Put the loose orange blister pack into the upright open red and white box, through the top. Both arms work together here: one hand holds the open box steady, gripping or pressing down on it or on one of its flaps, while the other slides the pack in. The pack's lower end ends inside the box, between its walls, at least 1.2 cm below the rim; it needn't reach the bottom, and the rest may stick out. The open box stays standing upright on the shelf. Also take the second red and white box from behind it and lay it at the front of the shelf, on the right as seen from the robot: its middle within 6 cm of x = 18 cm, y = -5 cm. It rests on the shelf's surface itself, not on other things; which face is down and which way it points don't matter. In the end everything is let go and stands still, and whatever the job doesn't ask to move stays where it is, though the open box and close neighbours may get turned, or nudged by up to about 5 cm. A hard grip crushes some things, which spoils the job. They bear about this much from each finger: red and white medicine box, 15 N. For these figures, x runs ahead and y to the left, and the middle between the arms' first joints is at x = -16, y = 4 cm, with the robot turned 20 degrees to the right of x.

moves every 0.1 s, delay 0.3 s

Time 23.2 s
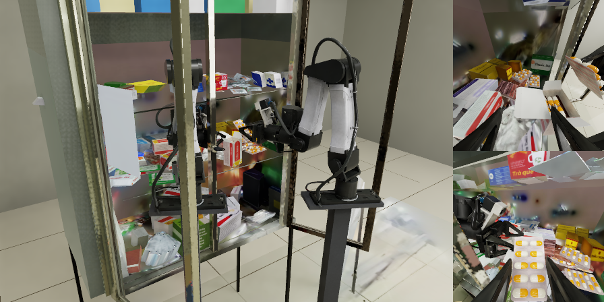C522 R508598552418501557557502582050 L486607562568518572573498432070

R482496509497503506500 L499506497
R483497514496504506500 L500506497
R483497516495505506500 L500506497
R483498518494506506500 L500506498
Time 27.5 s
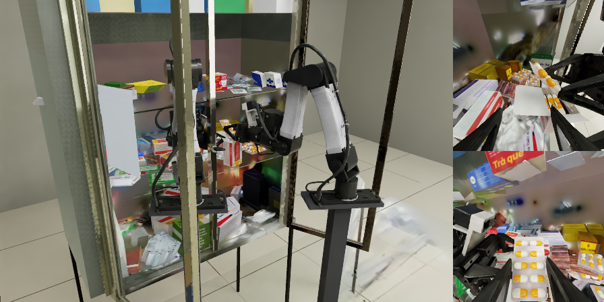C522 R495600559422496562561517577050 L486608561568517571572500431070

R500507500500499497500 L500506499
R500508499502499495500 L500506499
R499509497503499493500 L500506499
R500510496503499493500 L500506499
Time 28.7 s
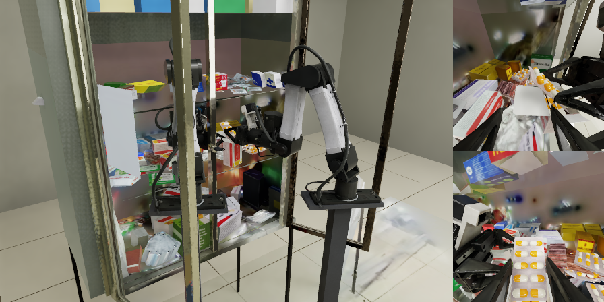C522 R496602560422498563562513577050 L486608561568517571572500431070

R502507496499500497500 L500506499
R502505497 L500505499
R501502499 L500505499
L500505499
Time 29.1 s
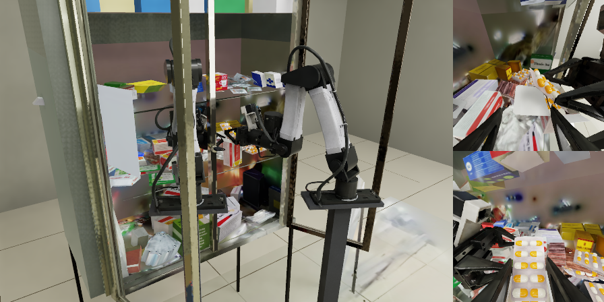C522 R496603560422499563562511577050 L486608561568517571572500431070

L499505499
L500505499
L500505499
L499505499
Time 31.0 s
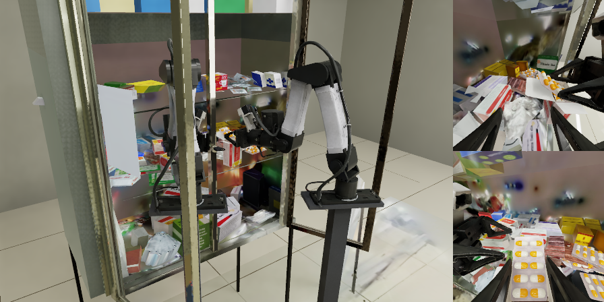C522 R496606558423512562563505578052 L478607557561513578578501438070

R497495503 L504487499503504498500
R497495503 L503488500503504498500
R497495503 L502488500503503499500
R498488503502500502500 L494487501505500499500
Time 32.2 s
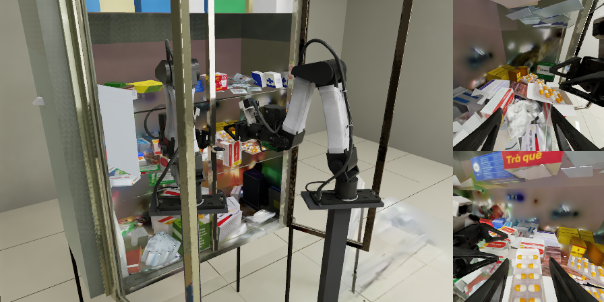C522 R498599559423502564564501577059 L475602556562507578578499437070

R531498512498498505500 L499500502
R528500516498498505500 L499499502
R525502516498498504500 L499499502
R514511522498497502500
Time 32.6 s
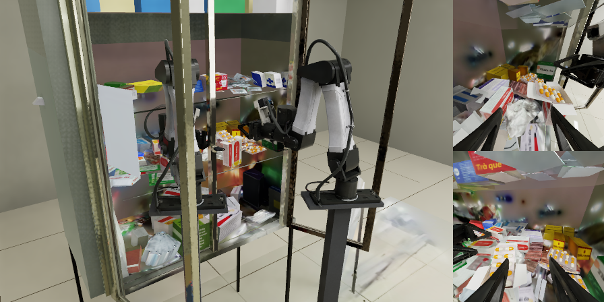C522 R511598565427500568568503573059 L475603556563507578578498437070

R503516529498497501500
R499514530499497501500
R490510529501496500500
R482508530502496499500
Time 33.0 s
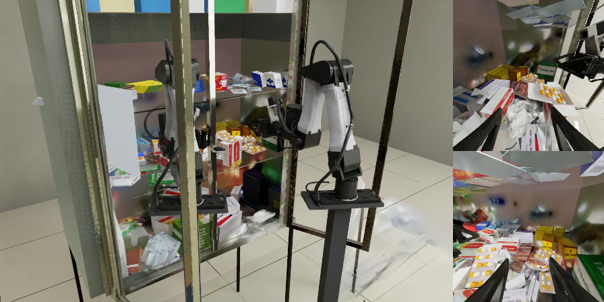C522 R519599573428498570570504572059 L475603556563507578578498437070

R480509527502496498500
R476510524502495497500
R471508523502493496500
R469507519503492496500
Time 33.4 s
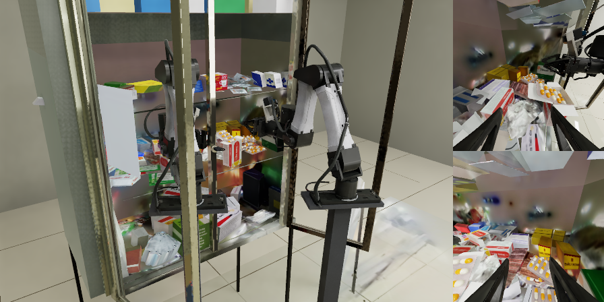C522 R515601585427496569569503573059 L475603556563507578578498437070

R465505514503488496500
R462507512503485495500
R464507509503485495500
R461507502503482495500
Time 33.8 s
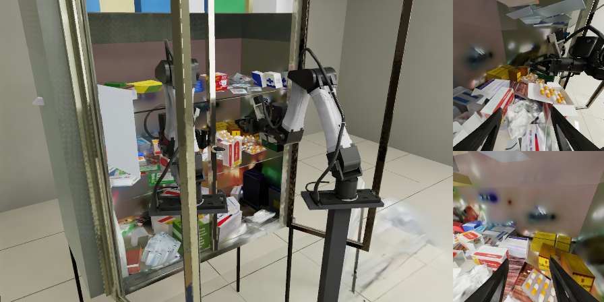C522 R506602594424497565565499576059 L475603556563507578578498437070

R457509496503479494500
R466509493502482496500
R468509488502480496500
R468511487500477495500
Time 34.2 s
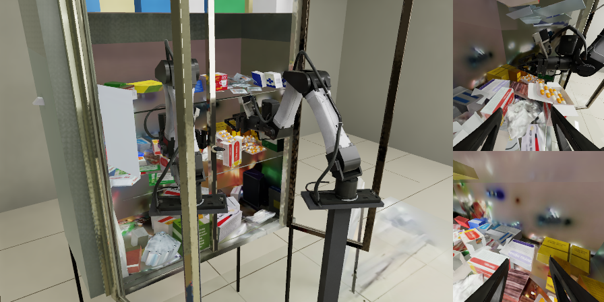C522 R494602599416500554554494584059 L475603556563507578578498437070

R467513485498475494500
R469512482498473494500
R480510484499480496500
R486512483498481497500
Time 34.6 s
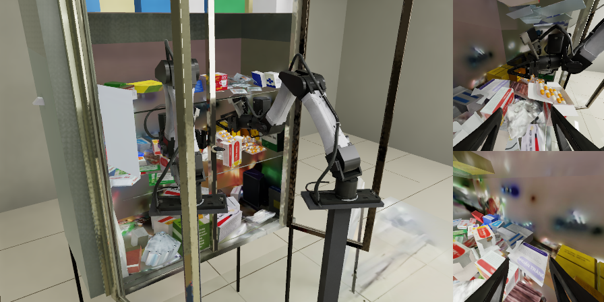C522 R484603598407505538537492592059 L475603556563507578578498437070

R489517484496481497500
R490519485495482497500
R493518485496485497505
R495515486496487498505
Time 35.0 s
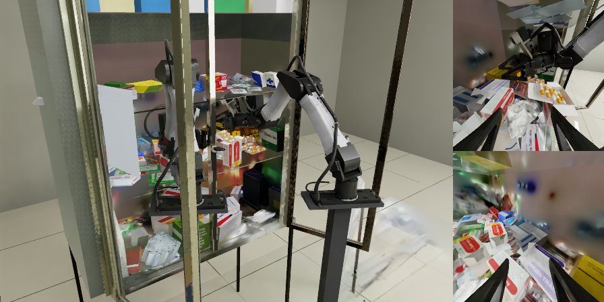C522 R477605594402511519518493598059 L475603556563507578578498437070

R496513487497489499500
R496513488497490499500
R496515488497490499500
R496515489497491499500
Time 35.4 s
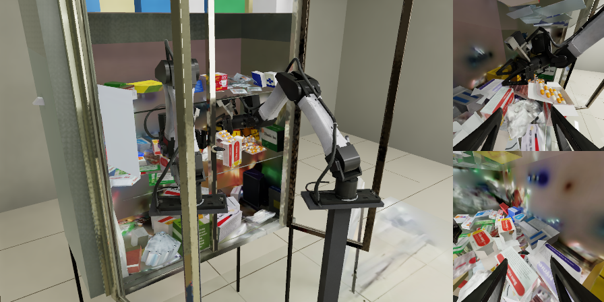C522 R475608591401515506506498600063 L475603556563507578578498437070

R498513491497492499500
R499511492498494500500
R499508494499496501500
R499508495498496500500
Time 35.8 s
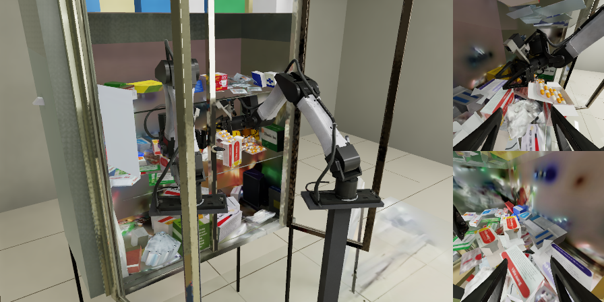C522 R474610589401517500500500600063 L475603556563507578578498437070

R499509496498497500500
R499509496498497500500
R500508496498497500500
R500504498
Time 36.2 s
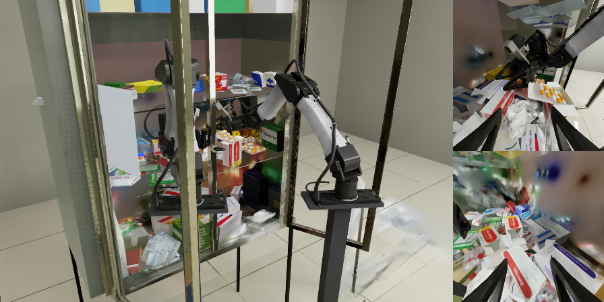C522 R474611589401517498498500600063 L475603556563507578578498437070

hold
hold
hold
hold
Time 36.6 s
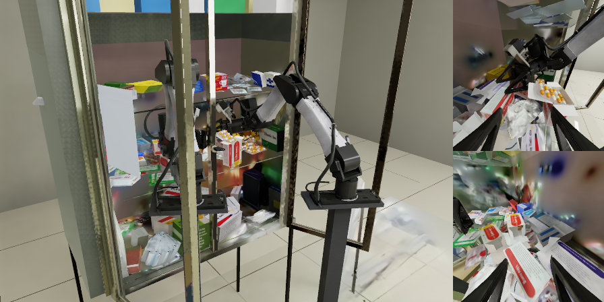C522 R474613587402517495495502600063 L475603556563507578578498437070

hold
R494503497501499499500
R488505493502496498500
R484509493503495497520
R483510494505494496520
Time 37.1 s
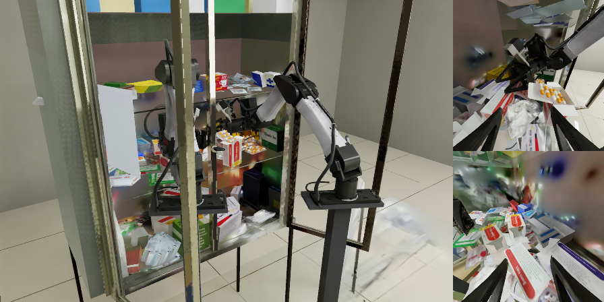C522 R473613587402517494494502600063 L475603556563507578578498437070

R488511496506496496517
R493510499507497497509
R497510500506498497505
R498511501505499497500
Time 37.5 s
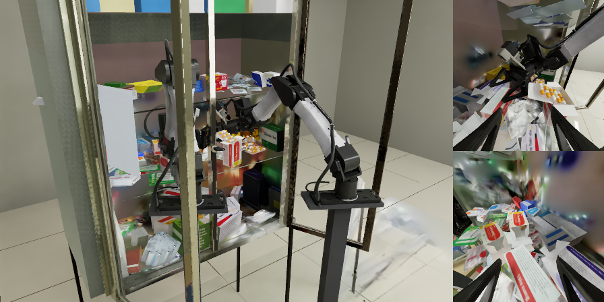C522 R469616585403521489489502599084 L475603556563507578578498437070

R499509502504500497500
R499508502503501497500
R499508502502501497500
R499507502502502498495
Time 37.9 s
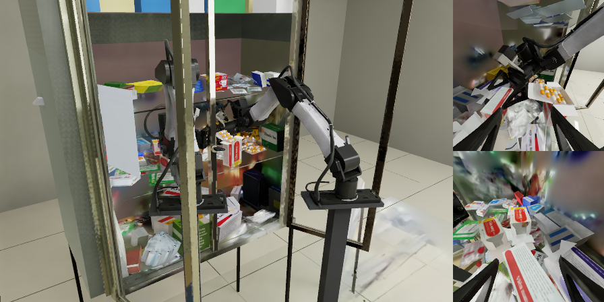C522 R468618585404525487486499599091 L475603556563507578578498437070

R499506502502503498495
R499505502501505497495
R500506502500507496495
R501506501499509494495
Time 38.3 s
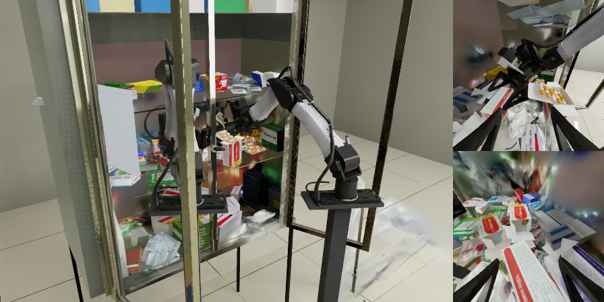C522 R468620585405527487486498599088 L475603556563507578578498437070

R502506500498510493495
R503501500498510494495
R503499498497509495495
R504499498496507496495
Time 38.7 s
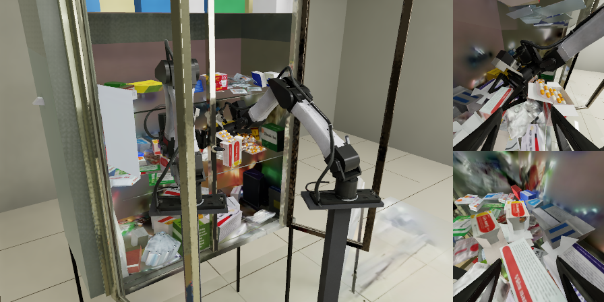C522 R467622585405530491489496599081 L475603556563507578578498437070

R504498498496505497495
R504497498497504498495
R504497497497504498495
R504497497497504498495
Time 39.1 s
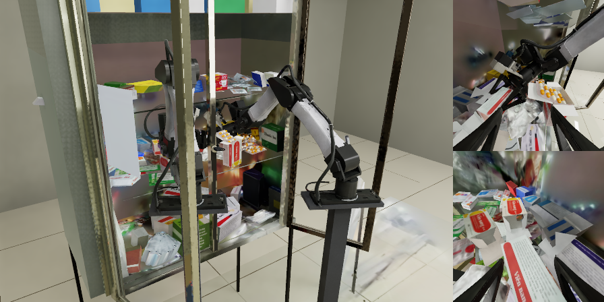C522 R467623586406533496494496600074 L475603556563507578578498437070

R504497496497503498495
R502498498497503498495
R501498499498502499495
R500498499499501500495
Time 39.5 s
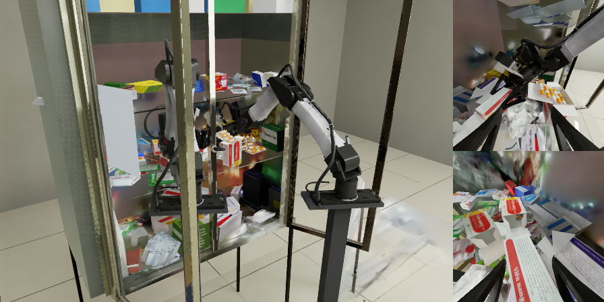C522 R467623585406534497496497600067 L475603556563507578578498437070

R500498499500500500495
R500498499500499500495
R500498500501499500495
R499498500501499500495
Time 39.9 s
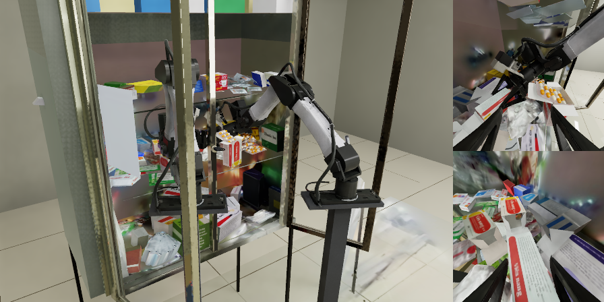C522 R468623585406535498498499600061 L475603556563507578578498437070

R499498500501499501495
R499498500501499501495
R499498500501499501495
R499498500501499501495
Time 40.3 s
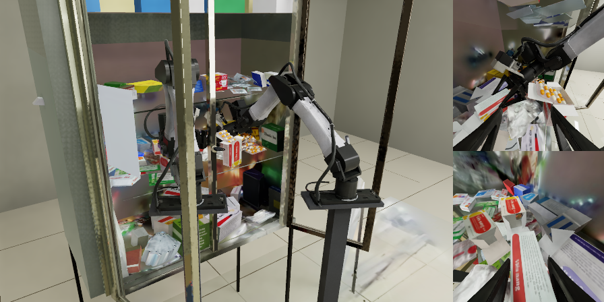C522 R468623585406535498498500600054 L475603556563507578578498437070

R499498500
R499498501
hold
R499498501
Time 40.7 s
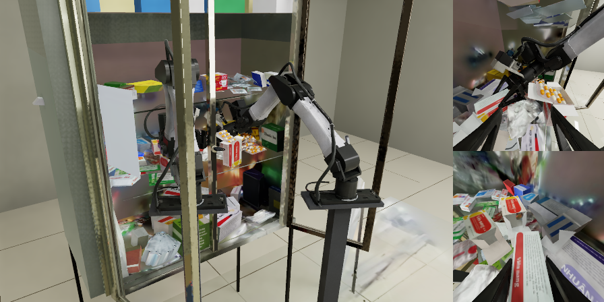C522 R468623585406535498498500600048 L475603556563507578578498437070

R499498500501500500495
R499498501501500500495
R500498501501500500495
R500498501501500500508
hold
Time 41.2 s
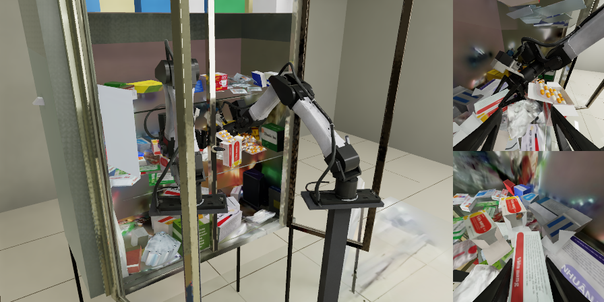C522 R468623585406535498498500600047 L475603556563507578578498437070

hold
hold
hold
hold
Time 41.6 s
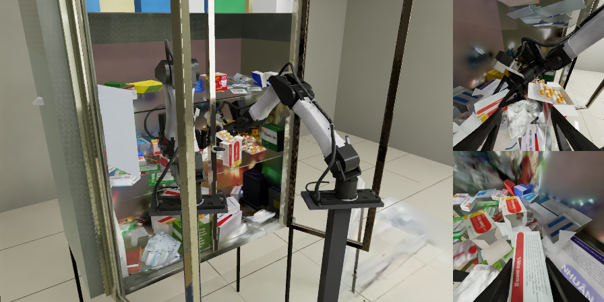C522 R468623585406535498498500600047 L475603556563507578578498437070

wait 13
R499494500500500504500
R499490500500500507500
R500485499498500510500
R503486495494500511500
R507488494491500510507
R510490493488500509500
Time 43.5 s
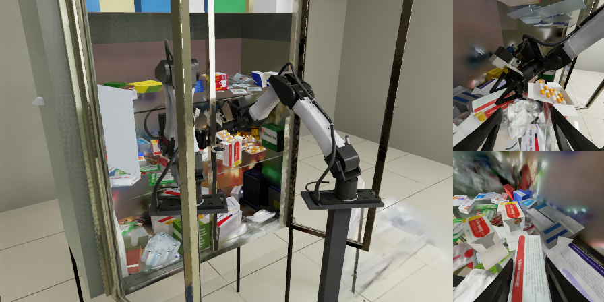C522 R466618587404530500498494600046 L475603556563507578578498437070

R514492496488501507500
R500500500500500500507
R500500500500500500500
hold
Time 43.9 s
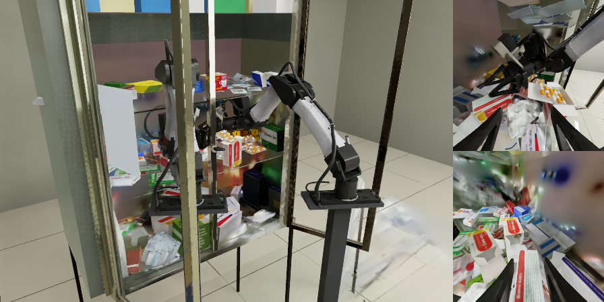C522 R465610586401515500499492600044 L475603556563507578578498437070

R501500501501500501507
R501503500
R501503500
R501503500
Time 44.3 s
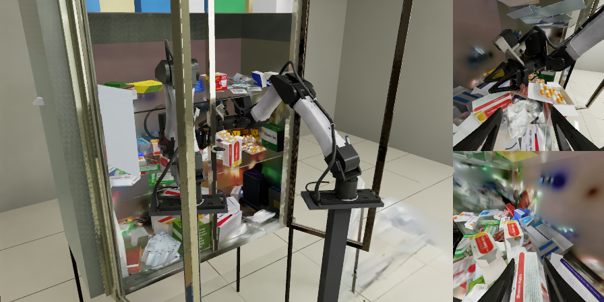C522 R466608587401514500499492600041 L475603556563507578578498437070

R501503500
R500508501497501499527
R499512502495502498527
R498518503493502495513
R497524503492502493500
